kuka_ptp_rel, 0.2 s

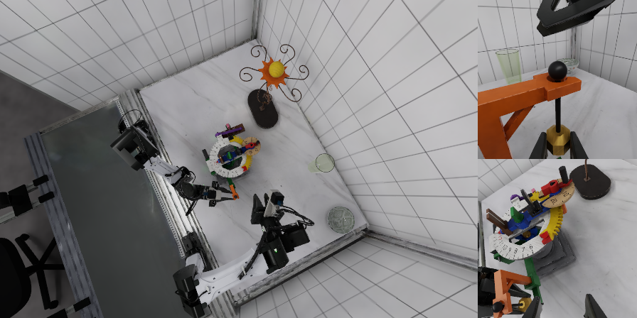R joints -4 98 91 -68 -55 -50, 361 -194 234, 19 81 -56, 85 -42 -32, 38. L joints -70 119 52 66 -36 1, 268 -142 142, 83 -56 -2, -56 -83 -2, 20. Camera 297 -149 976, 8 16 -98, 89 -45 0

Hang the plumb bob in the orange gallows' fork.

R: GRIP(37.6)
L: PTP_REL {A1 -0.05, A2 0.15, A3 -0.18, A4 -0.83, A5 -0.05, A6 -0.23}
L: GRIP(0.0)
